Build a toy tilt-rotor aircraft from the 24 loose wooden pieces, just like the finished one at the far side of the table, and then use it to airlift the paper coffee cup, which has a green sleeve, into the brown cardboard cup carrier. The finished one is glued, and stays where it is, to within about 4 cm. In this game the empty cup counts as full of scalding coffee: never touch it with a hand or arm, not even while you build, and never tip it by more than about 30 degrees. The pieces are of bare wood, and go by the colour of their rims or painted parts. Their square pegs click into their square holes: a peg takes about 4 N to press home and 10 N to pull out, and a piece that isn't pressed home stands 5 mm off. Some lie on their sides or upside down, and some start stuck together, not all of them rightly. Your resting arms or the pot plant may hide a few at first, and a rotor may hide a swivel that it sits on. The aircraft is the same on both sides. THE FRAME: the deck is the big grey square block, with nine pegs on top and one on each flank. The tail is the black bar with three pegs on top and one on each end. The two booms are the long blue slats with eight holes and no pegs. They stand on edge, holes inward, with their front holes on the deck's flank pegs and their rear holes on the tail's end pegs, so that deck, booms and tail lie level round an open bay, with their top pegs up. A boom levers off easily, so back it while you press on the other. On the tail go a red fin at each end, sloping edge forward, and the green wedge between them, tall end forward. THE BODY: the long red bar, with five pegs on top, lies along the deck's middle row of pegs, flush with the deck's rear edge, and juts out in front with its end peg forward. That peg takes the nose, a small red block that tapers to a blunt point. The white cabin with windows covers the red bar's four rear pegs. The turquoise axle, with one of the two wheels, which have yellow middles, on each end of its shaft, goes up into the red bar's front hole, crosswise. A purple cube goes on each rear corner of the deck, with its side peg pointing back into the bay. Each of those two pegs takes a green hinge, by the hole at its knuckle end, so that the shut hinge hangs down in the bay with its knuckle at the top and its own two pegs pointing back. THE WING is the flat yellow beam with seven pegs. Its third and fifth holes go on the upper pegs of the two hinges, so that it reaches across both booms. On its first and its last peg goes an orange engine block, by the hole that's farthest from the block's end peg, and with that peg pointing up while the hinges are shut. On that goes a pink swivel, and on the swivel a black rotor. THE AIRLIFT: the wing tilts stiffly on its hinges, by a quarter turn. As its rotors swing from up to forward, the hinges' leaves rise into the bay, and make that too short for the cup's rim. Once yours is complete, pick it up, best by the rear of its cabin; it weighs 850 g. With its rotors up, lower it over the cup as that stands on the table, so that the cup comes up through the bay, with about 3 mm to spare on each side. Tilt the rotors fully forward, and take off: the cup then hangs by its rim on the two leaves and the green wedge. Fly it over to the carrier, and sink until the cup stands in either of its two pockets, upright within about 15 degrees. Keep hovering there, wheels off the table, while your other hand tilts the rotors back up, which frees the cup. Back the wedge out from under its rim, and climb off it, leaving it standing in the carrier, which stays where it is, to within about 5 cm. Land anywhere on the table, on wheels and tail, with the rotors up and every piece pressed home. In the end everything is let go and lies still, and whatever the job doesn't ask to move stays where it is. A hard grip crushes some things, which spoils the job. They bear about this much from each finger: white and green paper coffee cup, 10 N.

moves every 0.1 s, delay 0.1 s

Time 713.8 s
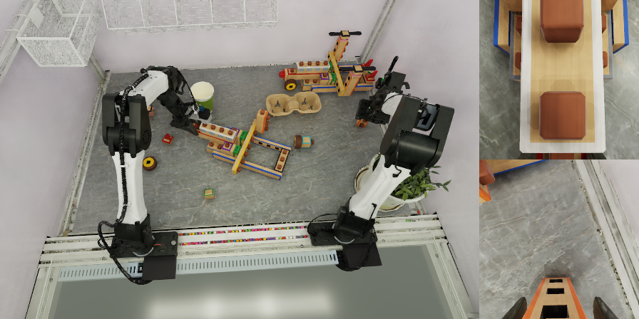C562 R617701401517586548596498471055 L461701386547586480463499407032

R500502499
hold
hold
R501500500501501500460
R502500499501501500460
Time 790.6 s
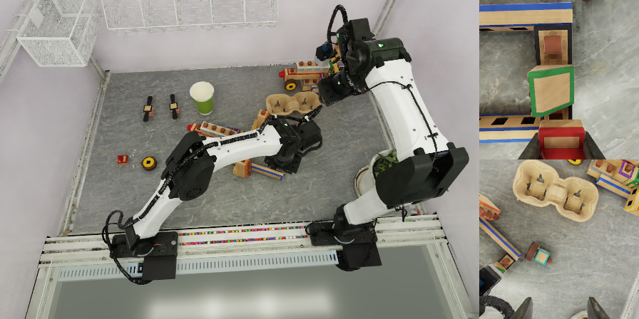C562 R563648379494591540591488540045 L533698348510598520592498462031

L497500504503500502490
L497500503
L498500502
hold
hold
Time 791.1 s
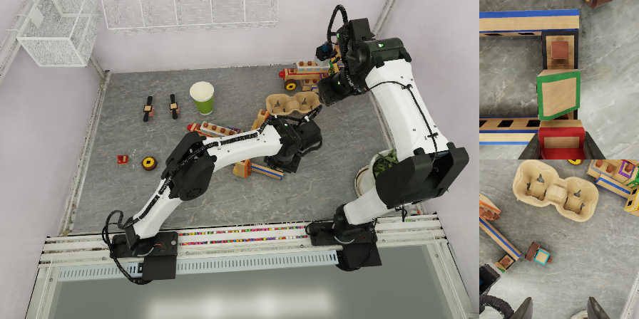C562 R563648379494591540591488540045 L532698349509597522593500462031

hold
hold
L500500499500500499490
L501500499501499497490
L500502502501499497490
L502499505502499496490
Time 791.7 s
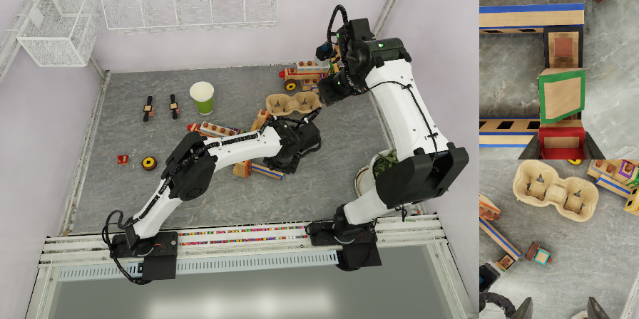C562 R563648379494591540591488540045 L531700349508597522593501462031

L502495505501499496490
L500496504
L499497503
L499496502
L498496501
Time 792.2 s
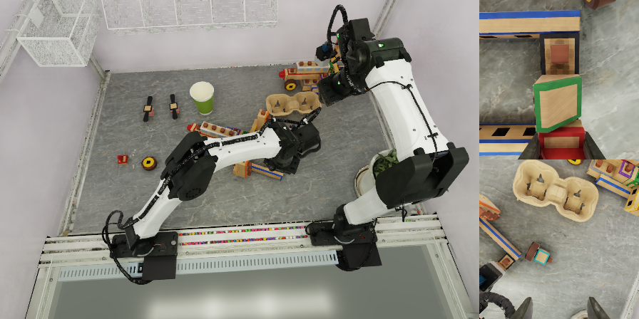C562 R563648379494591540591488540045 L533700350510597524593499462031

L497496501
L498496500
L499494499
L499494498
L499494498
L499494498
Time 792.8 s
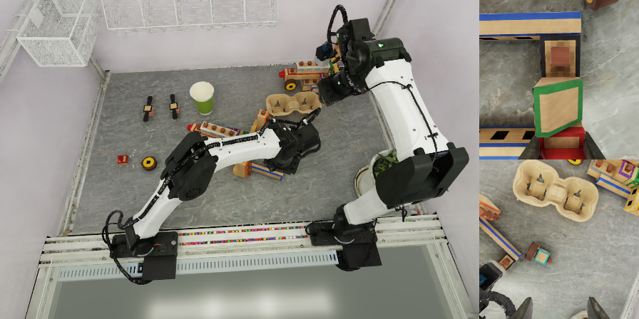C562 R563648379494591540591488540045 L533701350510597524593499463031

L499494498
L499494499
L499495499
L500497500
L501499502
